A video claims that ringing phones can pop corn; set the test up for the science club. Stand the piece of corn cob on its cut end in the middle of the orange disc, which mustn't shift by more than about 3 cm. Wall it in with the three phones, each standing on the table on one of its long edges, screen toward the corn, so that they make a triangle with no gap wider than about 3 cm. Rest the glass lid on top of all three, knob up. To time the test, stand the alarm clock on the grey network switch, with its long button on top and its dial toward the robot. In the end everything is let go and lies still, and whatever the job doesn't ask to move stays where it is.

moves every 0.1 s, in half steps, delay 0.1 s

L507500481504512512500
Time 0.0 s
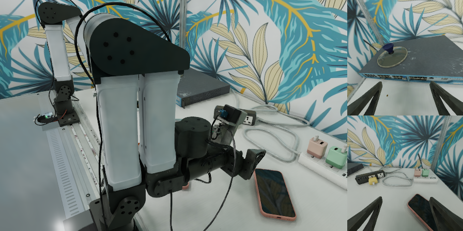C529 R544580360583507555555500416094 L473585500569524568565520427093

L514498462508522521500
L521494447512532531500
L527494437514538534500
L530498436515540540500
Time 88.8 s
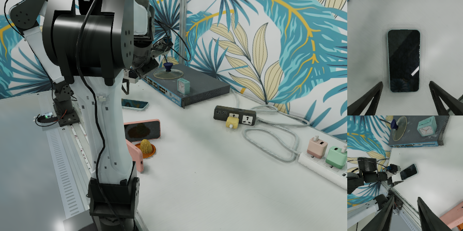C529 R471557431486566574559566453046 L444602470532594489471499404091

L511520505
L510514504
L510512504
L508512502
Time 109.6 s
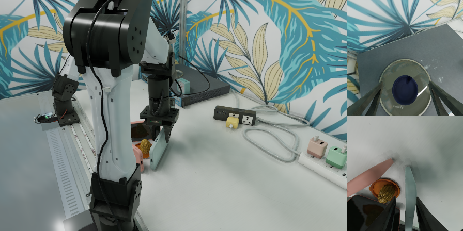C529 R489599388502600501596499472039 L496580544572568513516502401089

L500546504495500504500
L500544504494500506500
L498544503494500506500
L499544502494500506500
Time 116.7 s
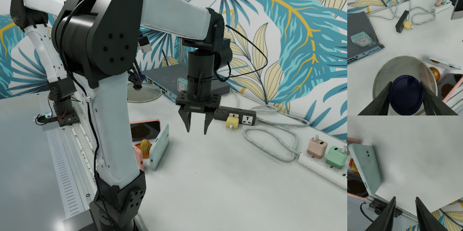C529 R514579369502600500596499471039 L472564424565576507510501400054

L523468448500486481490
L522470453500484481490
L522472450502482482490
L525470436502482482490
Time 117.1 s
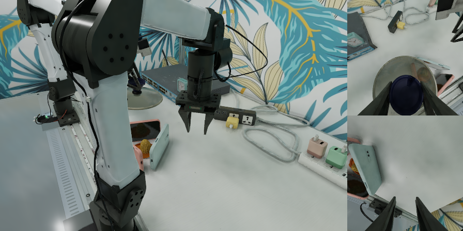C529 R514579369502600500596499471039 L474564412565575508510502401054

L523470448500486481490
L519472453499486483490
L518472455502484482490
L523470448502486482490
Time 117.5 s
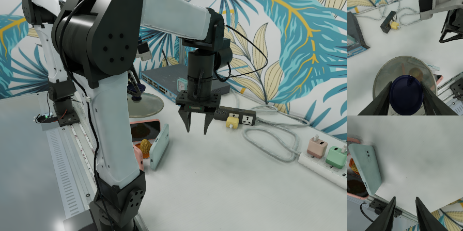C529 R514579369502600500596499471039 L475564400565575508511501401054

L518474448502488482490
L513476475502488485490
L514484492503486483490
L513490498503486483490
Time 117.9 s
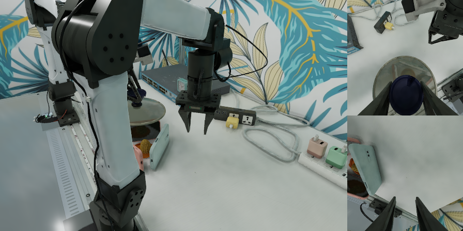C529 R514579369502600500596499471039 L476564392565575508511500401054

L514494497503488483490
L513496494503490483490
L516494493503492483490
L516492493502492482490
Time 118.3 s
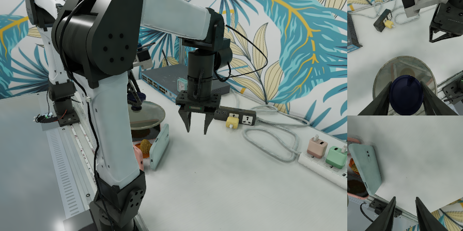C529 R514579369502600500596499471039 L476567390565576509512501401054

L518494494502492482490
L516496493502492482490
L515494498502492482490
L513492501503490483490
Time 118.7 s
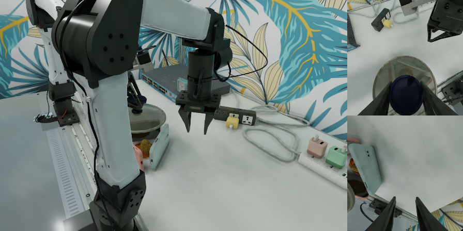C529 R514579369502600500596499471039 L476568388565575508512500401054

L513490506503490483490
L513488506503492483490
L512486507503492483490
L512484507503492483490
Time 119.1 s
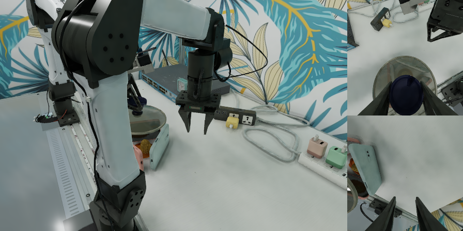C529 R514579369502600500596499471039 L477569388566575509513500401054

L509486508504492486490
L509486508503494488490
L506488509502496492490
L503492507503496495490
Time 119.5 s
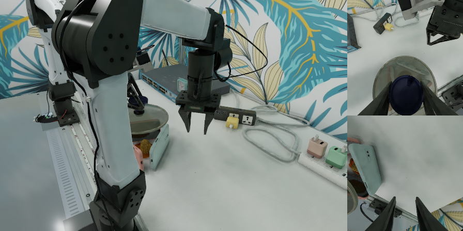C529 R514579369502600500596499471039 L478568388569571511515501401054

L502492504
L499494502
L498496499
hold
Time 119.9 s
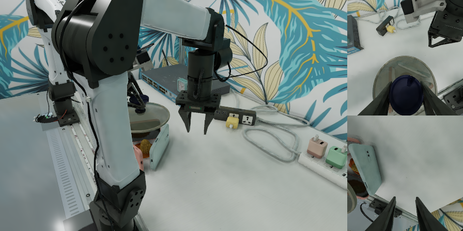C529 R514579369502600500596499471039 L478567389570570513517501401054

hold
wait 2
L500514500
L501530498
L501532498
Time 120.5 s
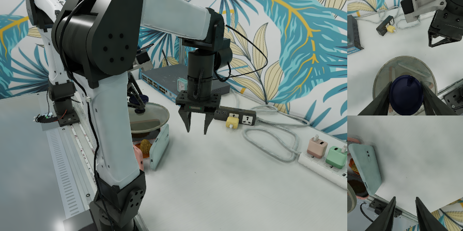C529 R514579369502600500596499471039 L478568389570570513517501401054

L500542500
L501542498
L502540497
L505538496
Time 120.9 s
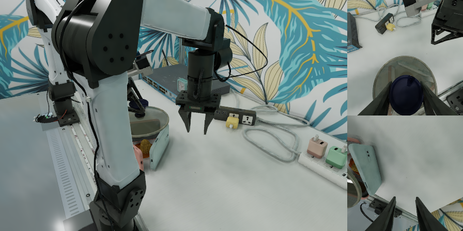C529 R514579369502600500596499471039 L478571389570570513517502401054

L505536496
L502538497
L501538498
L501540498
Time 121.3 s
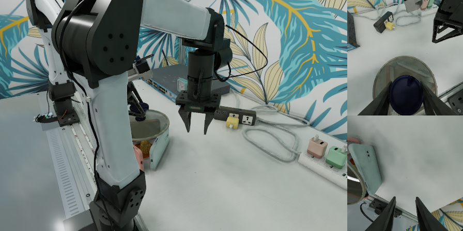C529 R514579369502600500596499471039 L478574389571570513517501401054

L504538498
L503534499
L503528499
L500522500
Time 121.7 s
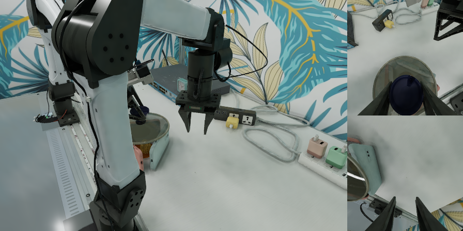C529 R514579369502600500596499471039 L478577389571570513517501401054

L500522500
L500522500
L500522500
L499520502
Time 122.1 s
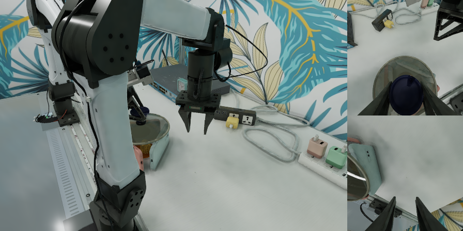C529 R514579369502600500596499471039 L478578389571570513517501401054

L501512503
L500504500
hold
hold
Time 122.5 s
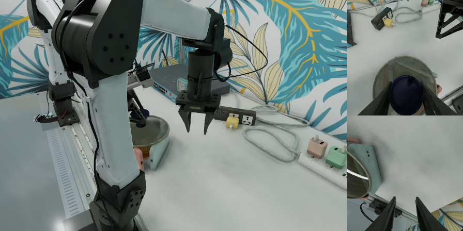C529 R514579369502600500596499471039 L478579389571570513517501401054

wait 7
L500504500499502502540
L500504500499502502540
L498502499499502502533
L494504501
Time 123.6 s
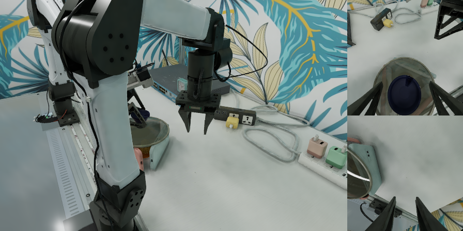C529 R514579369502600500596499471039 L479579388572569512517499401093

L493504503
L493506503
L493504503
L485486502
L476468501
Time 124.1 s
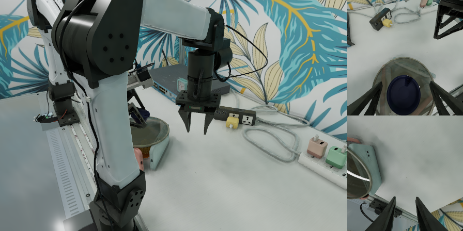C529 R514579369502600500596499471039 L478579388571570512516500401093

L471446501
L470422496
L458408507493498496500
L444410522494496494500
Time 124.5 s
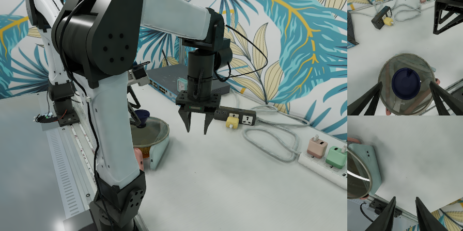C529 R514579369502600500596499471039 L473574388569571512514503401093

L443430535498494496500
L453448539499494494500
L465466537500492496500
L472478534502492497500
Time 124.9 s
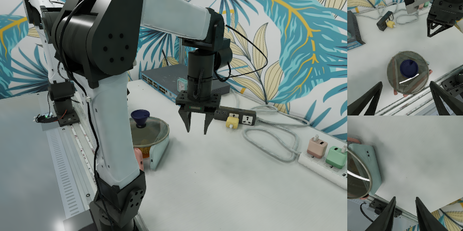C529 R514579369502600500596499471039 L465565391569571510513500401093

L478482529502494497500
L480482525500494496500
L483480524501494494500
L484478523500494493500
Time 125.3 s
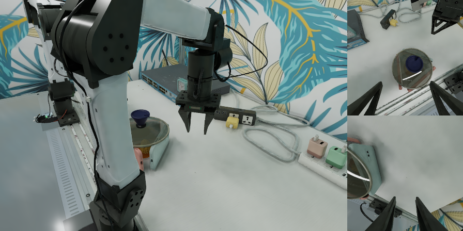C529 R514579369502600500596499471039 L462565394568572511514502401093

L485478521500494493500
L487480520500494493500
L492480516500496493500
L496484514499496494500
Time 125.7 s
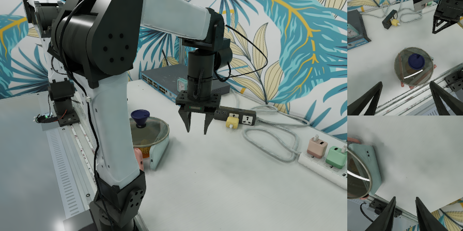C529 R514579369502600500596499471039 L460564396569572511514502401093

L498484511499496494500
L499486509499496494500
L499486509499496494500
L499486509499496494500
L499486509500496496500
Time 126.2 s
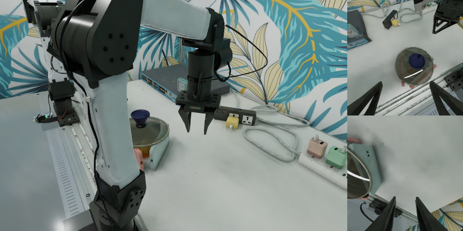C529 R514579369502600500596499471039 L460563396569572511515501401093

L500490507
L501494503
L501496498
L501496498
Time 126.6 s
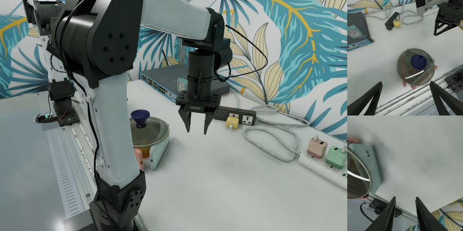C529 R514579369502600500596499471039 L460562397570571513516502401093

L502496497
L502496497
L502496497
L502496497
L502498497
hold
